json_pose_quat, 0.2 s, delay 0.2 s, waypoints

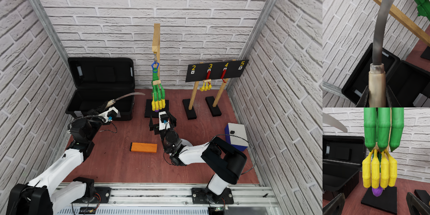R 340 -41 227, 96 26 9, 25 -97 3, 94. L 359 223 286, 95 -31 4, -15 -55 -82, 22. Camera -140 -39 904, 62 -1 -79, 0 -100 1
{"right": {"position": [0.340, -0.041, 0.227], "rotation": [0.083, -0.668, -0.099, -0.733], "gripper": 0.094}, "left": {"position": [0.359, 0.223, 0.286], "rotation": [0.230, -0.556, 0.415, -0.683], "gripper": 0.022}}

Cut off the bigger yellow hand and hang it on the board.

{"right": {"position": [0.340, -0.042, 0.234], "rotation": [0.087, -0.662, -0.093, -0.739], "gripper": 0.095}, "left": {"rotation": [0.226, -0.556, 0.414, -0.684], "gripper": 0.000}}
